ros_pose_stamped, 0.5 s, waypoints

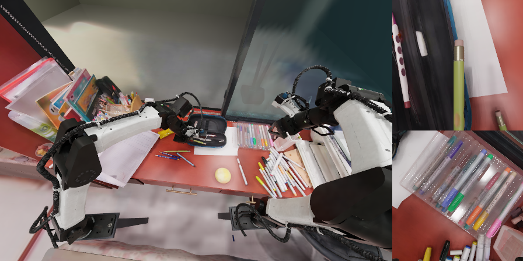R 309 -431 211, 38 16 -91, 46 -89 4, 81. L 331 -75 83, 1 -48 -88, -93 31 -18, 5. Camera 17 -62 637, 55 -6 -83, -5 -100 4
right_pose: {position: {x: 0.3093, y: -0.4315, z: 0.2114}, orientation: {x: -0.948, y: -0.237, z: -0.210, w: 0.031}}
right_gripper: {position: 0.0808}
left_pose: {position: {x: 0.3305, y: -0.0746, z: 0.0830}, orientation: {x: 0.548, y: -0.799, z: 0.206, w: 0.135}}
left_gripper: {position: 0.0054}

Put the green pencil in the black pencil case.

right_pose: {position: {x: 0.2850, y: -0.4946, z: 0.2227}, orientation: {x: -0.960, y: -0.144, z: -0.241, w: 0.022}}
right_gripper: {position: 0.0816}
left_pose: {position: {x: 0.3853, y: -0.1278, z: 0.1016}, orientation: {x: 0.585, y: -0.755, z: 0.287, w: 0.079}}
left_gripper: {position: 0.0000}
